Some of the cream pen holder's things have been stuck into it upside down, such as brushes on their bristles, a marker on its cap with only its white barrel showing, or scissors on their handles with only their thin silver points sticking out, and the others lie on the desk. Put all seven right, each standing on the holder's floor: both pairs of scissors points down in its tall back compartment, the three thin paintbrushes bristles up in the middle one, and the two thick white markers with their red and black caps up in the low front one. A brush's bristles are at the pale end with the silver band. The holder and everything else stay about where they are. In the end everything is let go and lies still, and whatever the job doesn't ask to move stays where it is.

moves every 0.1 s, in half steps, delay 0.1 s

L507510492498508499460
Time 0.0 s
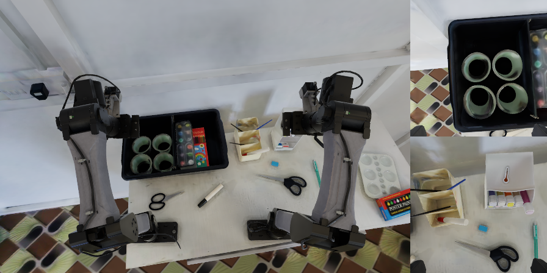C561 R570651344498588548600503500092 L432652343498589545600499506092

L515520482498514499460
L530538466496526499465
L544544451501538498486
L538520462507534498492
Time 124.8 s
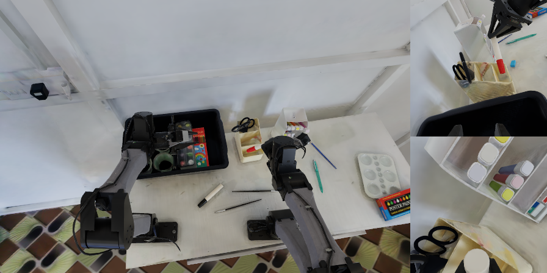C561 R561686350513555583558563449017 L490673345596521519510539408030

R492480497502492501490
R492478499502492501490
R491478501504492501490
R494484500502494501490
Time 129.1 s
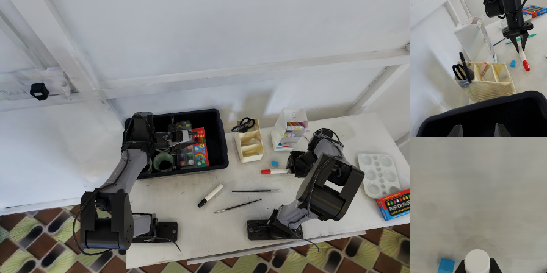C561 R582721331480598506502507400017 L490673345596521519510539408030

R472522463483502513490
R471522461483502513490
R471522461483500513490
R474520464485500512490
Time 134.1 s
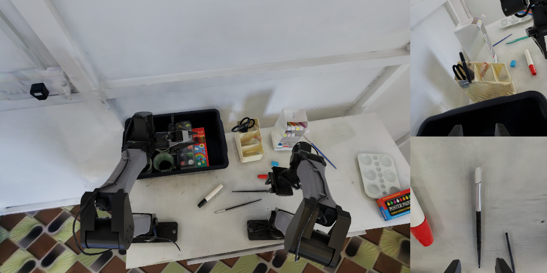C561 R557715312467594500501500400031 L490673345596521519510539408030

R504538501
R506540502
R506532506
R506528506
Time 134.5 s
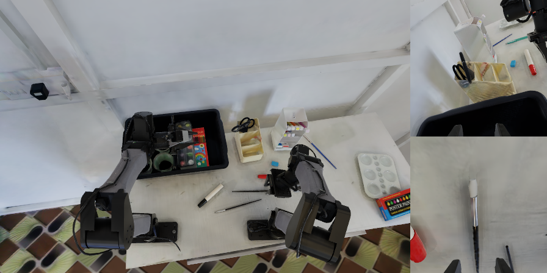C561 R557720311466594499501500400031 L490673345596521519510539408030

R506524506
R505524504
R504524501
R504524501
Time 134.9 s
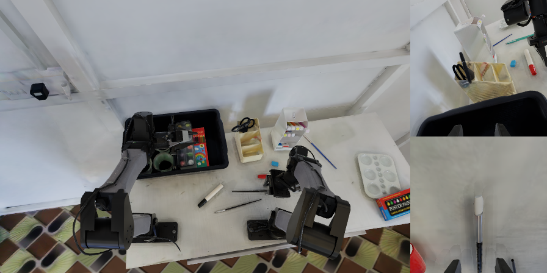C561 R557723312466594500501500400031 L490673345596521519510539408030

R504520499
R504514499
R504508499
R504508499
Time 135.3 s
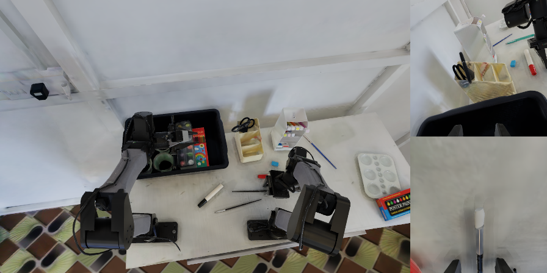C561 R557725312466594500501500400031 L490673345596521519510539408030

R504510499
R504508499
R504508499
R504508499
R504508499
R504508499
R504506499
R504506499500496500468
R504506499500496500468
R504506501500496500487
R504506501
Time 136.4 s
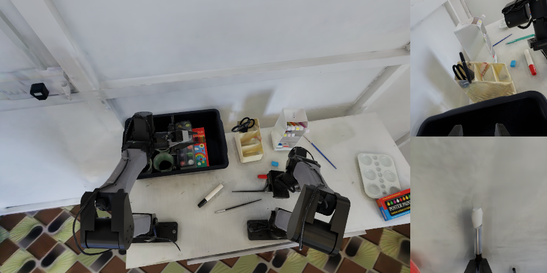C561 R557725312466594500502500400004 L490673345596521519510539408030

R506506502
R506506502
R506506502
R506506502
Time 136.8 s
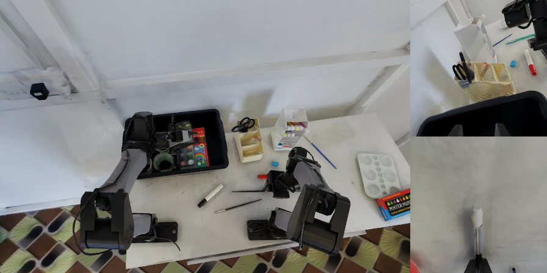C561 R557725312466594500502500400004 L490673345596521519510539408030

R506506502
R506506502
R506506502
R506506502
R506506502
R506506502
R506496502
R506488502
R509456510502494494496
R511424516504490489496
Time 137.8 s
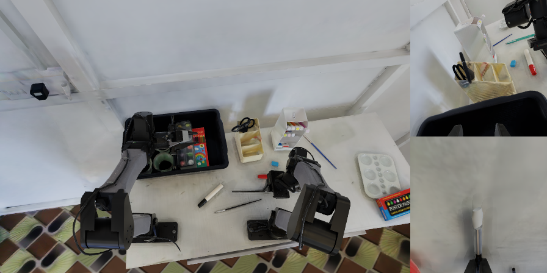C561 R557724312465594500502501400004 L490673345596521519510539408030

R514404532511480479496
R516404535514474471496
R514418528511470466496
R516426527510470463496
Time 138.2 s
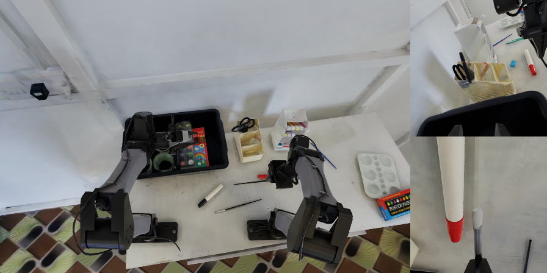C561 R558712320473596507512511401004 L490673345596521519510539408030

R517426531515470461496
R516424539520472458496
R515420543523472457496
R516418546525472456496
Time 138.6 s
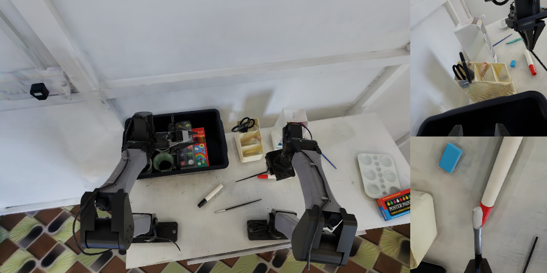C561 R558703326487598513530516406004 L490673345596521519510539408030

R518416548527474456496
R517416550528476455496
R516416552530476453496
R516414554532476454496
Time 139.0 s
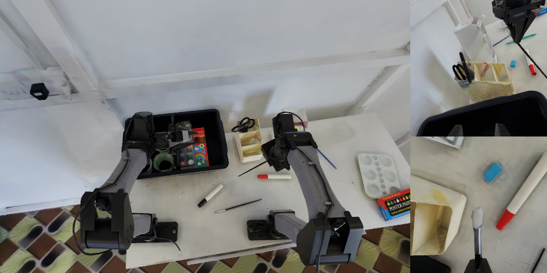C561 R557693334501597524547521414004 L490673345596521519510539408030

R517416556532476454496
R515414562536476455496
R511414563540476456496
R507412568544476458496
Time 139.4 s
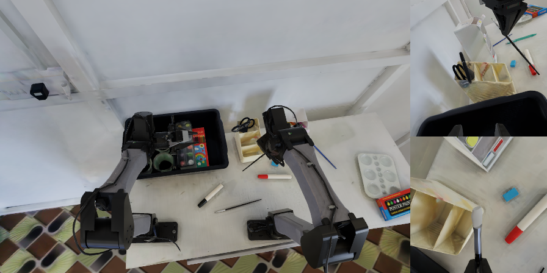C561 R556684340513592536563521425004 L490673345596521519510539408030

R503406573548476459496
R500396576551476460496
R497392577555476462496
R496390575555478462496
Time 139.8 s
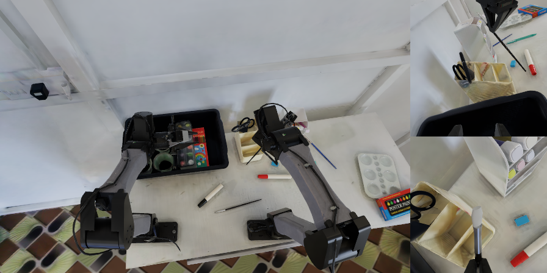C561 R554678347521584551577518439004 L490673345596521519510539408030

R497390573556480460496
R497394571556482460496
R498400569555484457496
R500410563551486454496
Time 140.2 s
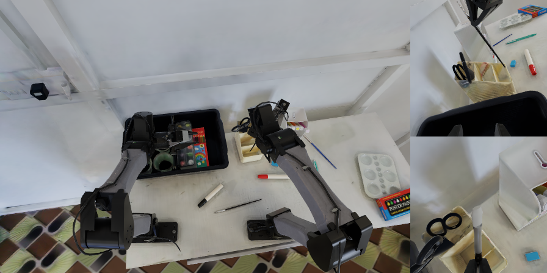C561 R552669356525569568587514454004 L490673345596521519510539408030

R502420551546490458496
R504426544539494465496
R507432530533500477496
R508440520528504486496
